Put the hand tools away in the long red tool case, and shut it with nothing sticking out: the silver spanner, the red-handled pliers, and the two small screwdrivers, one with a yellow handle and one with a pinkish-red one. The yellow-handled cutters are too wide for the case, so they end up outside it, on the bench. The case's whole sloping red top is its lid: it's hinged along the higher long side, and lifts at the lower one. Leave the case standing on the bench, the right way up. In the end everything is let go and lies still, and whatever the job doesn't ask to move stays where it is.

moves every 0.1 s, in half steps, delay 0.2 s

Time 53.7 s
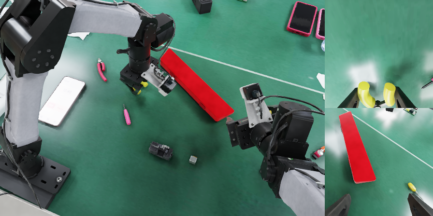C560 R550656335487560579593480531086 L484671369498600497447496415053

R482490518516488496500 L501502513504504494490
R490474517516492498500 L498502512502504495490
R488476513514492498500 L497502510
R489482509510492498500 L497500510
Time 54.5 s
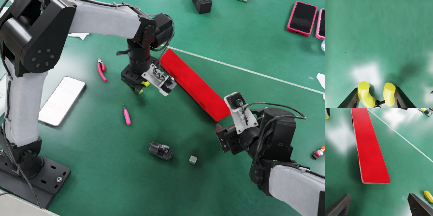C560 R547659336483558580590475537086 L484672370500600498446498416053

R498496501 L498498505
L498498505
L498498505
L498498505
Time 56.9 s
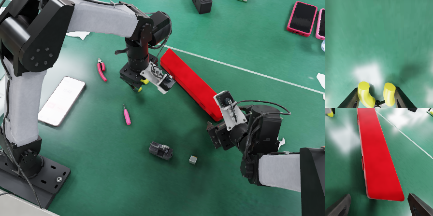C560 R542665341479557579588475541086 L484672372501600500446500416053

R512500519502508499500 L500498494
R510500515500506500500 L500498494
R507502508 L500498496
R504500505 L501498497
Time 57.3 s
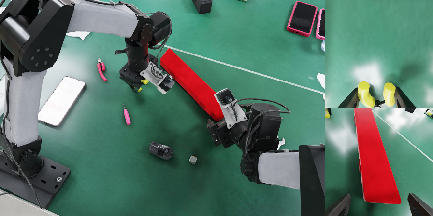C560 R543665343481557580589475539086 L483672372501600499446500416053

R502502499
R502504499
hold
hold
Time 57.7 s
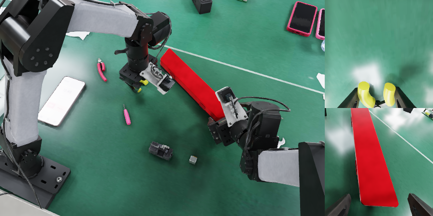C560 R544664344482556581589475538086 L483672371501600498446499416053

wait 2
R499502498500500500478 L503498501500500500514
R499502498500500500478
R499502498500500500474 L503498501500500500515
R499502498500500500484
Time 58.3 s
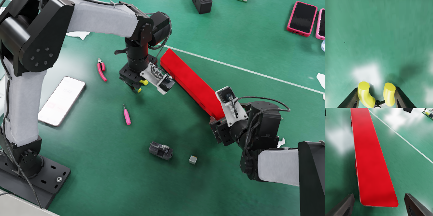C560 R544664344482557580589475538064 L483672371500600498446499416064

R499494498491500510492 L503484501
R501486497484500519493 L503472501
R498480496474500532493 L480448510502482499500
R497476493467498541493 L457430522502464499500
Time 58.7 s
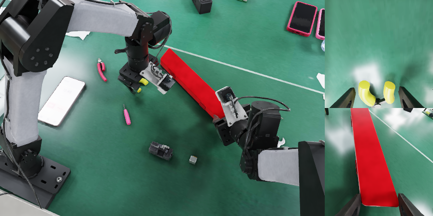C560 R544664345481558579590477538056 L484671371500600498446499416067

R495472489462498550490 L423436538500436500500
R492472486460496555490 L396450553498412501500
R487472484458494560504 L393474550494396502495
R480474482455492566500 L406486540493390503495
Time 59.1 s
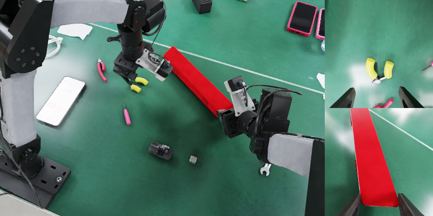C560 R546662346472566570593501537056 L476660376503600501466502406067

R477482481453492569500 L431492528494388502495
R475492476448490573490 L447492524496388502500
R473494472446490574504 L458494524500384500500
R473488472449490575500 L462494522500382500500
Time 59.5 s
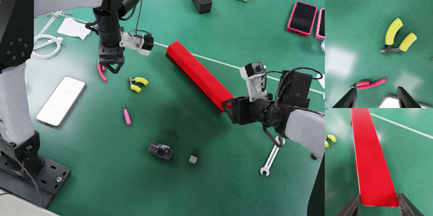C560 R548658349455568558589531532056 L464658382501600499519499402061

R471488471456492568500 L466498523502382499495
R470490469463492563490 L470500521502380499495
R469490467472492548490 L470502521502380499500
R470488469480494536504 L470504521502378499500
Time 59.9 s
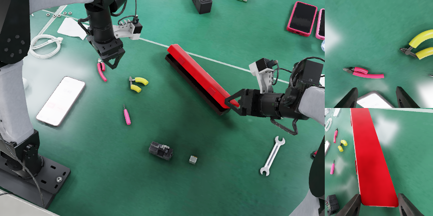C560 R549659350438564545578558524056 L459658384501600499567498426057

R473486470486494525500 L468508522502378499500
R473486472489494522500 L470514521502378499500
R477488475490496519500 L470520523502382499500
R480488478490496519500 L472528522502384499500
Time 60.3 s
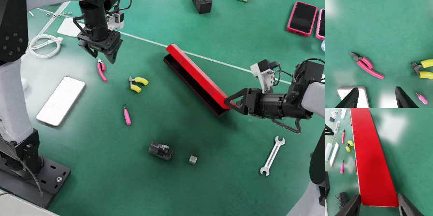C560 R548659349433561541573565521056 L456658386501600500596499473057

R482490482493496516500 L476530521502404499500
R486492486496496512500 L479532517503424501500
R493494492499498507500 L484532513501452502500
R497494499 L486530512501470502500
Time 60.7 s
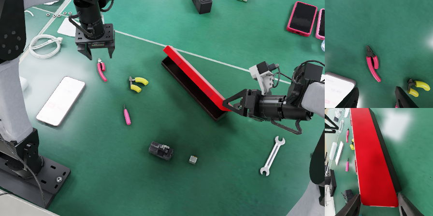C560 R546658346429559538568571519056 L453658387502600501598498519057

L487528512501482502500
R502498504 L487530512501488502500
R503498503504500498490 L487528512501490502500
R503500503504500498504 L487528512501492502500
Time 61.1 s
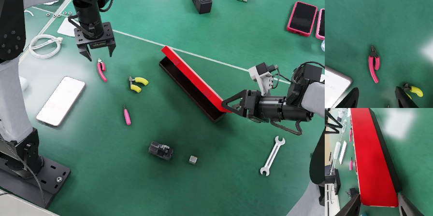C560 R545658345427558537566572519056 L453658387502600501596498529057

R503500503 L488528507501494502500
L491524504
L496518502
R501500502502500499490 L499510503
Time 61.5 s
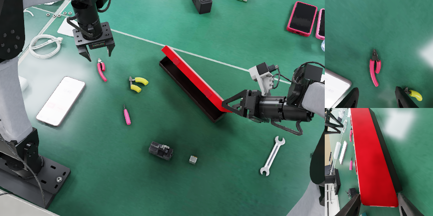C560 R545658345427557537566572519056 L452660388502600502595497532057

R501500502502500499504
hold
hold
hold
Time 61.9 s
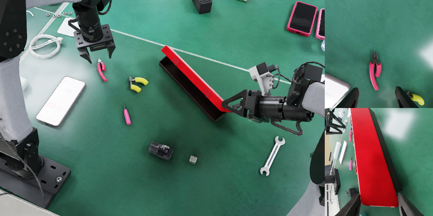C560 R545658345427557537567572519056 L452662389502600502595497532057

R501506502500500500509
R501510502
R500510500500500500514
R499510498
R500512496495500498512
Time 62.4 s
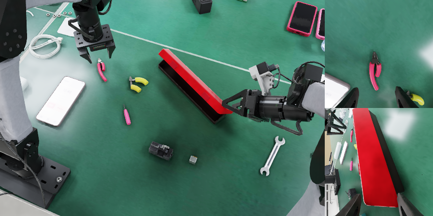C560 R545657346426556538566572521061 L452662389502600502595497532057

R501512493494500496505
R508512484494502496500
R515510474492502497500
R528508452493502492500
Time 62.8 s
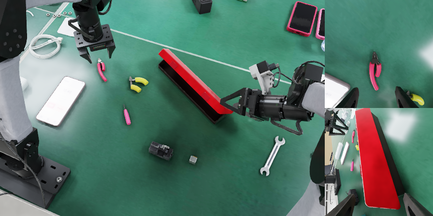C560 R545657346426555539566572522073 L452662389502600502595497532057

R533504433494500490500
R515508427496496463488
R500506435500494435488
R492506449503494412484
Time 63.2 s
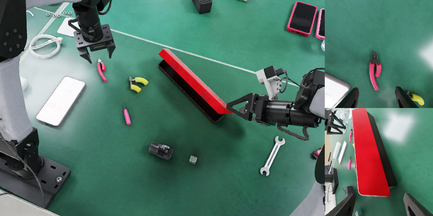C560 R551659341429557540568570521068 L452662389502600502595497532057

R496512463507496400490
R514518471506502394484
R530518473506510392489
R531506475509514395485
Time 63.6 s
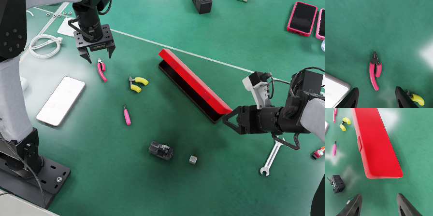C560 R545658333452579538587538532047 L452662389502600502595497532057

R527496476513514400490
R520486481517514404485
R516480487521512407490
R512476497524512410486
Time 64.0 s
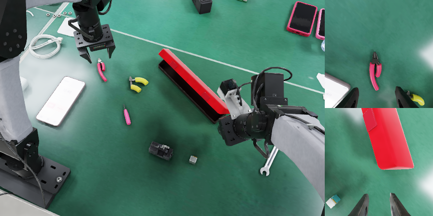C560 R540660328487591540592496539028 L452662389502600502595498532057

R509470507527512413491
R507464527530512414489
R503464544531510416494
R477468576534506430495
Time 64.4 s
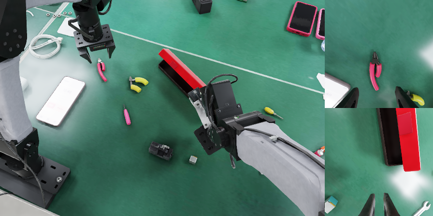C560 R533660326517587546580461546011 L452662389502600502595498532057

R453466597538500444500
R476484590530502457494
R507500571522502463500
R536500541515506468500
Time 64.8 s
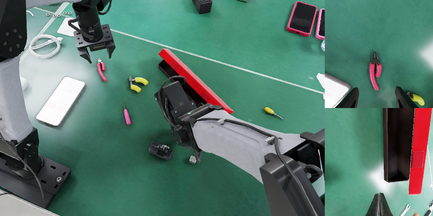C560 R524663337534577554563439548000 L452662389502600502595498532057

R544494529513508473500
R538480524513510479500
R531476518514510481500
R525476514515510483500
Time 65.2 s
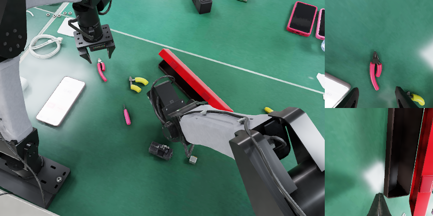C560 R526667340538575554558435549000 L452662388502600502595498532057

R525476514515510483500
R522476512515510483500
R524476512513510484500
R522478511512510487500
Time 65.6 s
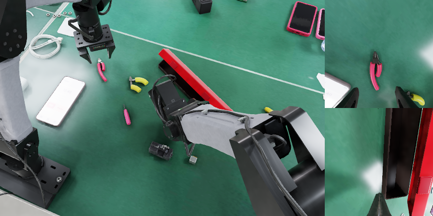C560 R526666341539574555557434549000 L452662388502600502595498532057

R516480508511508489500
R514484507509506490500
R510488504506506493500
R505494502505504496500
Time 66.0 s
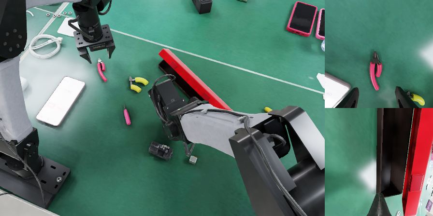C560 R528665342544570556555430545000 L452662388502600502595498532057

hold
hold
hold
R499504498
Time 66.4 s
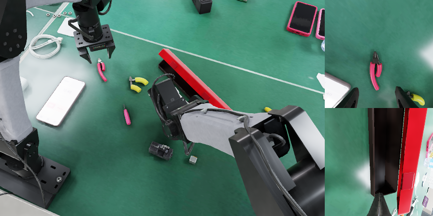C560 R529663342546568557554427543000 L452662388502600502595498532057

R499504498
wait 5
R505506502 L499512503
R509508507 L500526504
R517516515 L498546505499500503500
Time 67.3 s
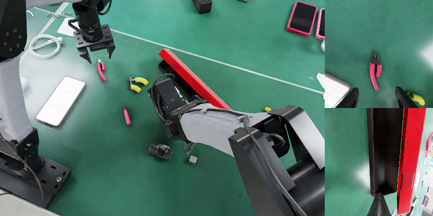C560 R529663343546568557554427542000 L452662388502600502595498532057

R526522522496496500500 L498564505
R529526523496494500500 L499564509501500502500
R523530519494492500500 L500554511
R511532511494492500500 L503536518507500497500
